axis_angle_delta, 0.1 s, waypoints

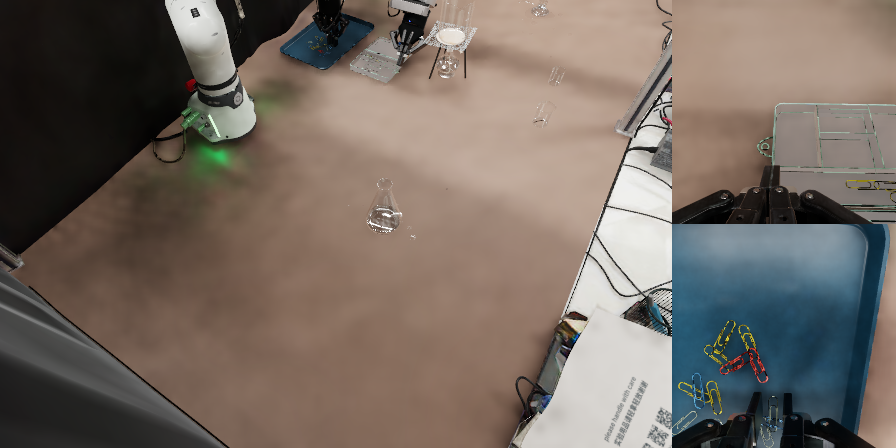R 31 -35 20, 1 -1 -100, 100 4 1, 21. L 300 -40 28, 0 -64 -77, -100 1 0, 2. Camera 845 -1142 900, -36 44 -82, 83 55 -7

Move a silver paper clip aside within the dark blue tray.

right position: 0.0 0.5 -0.3; rotation: 0.90 0.41 0.12 0.9; gripper: 2.0
left position: 0.0 0.0 0.0; rotation: -0.03 -0.63 -0.77 0.3; gripper: 0.0
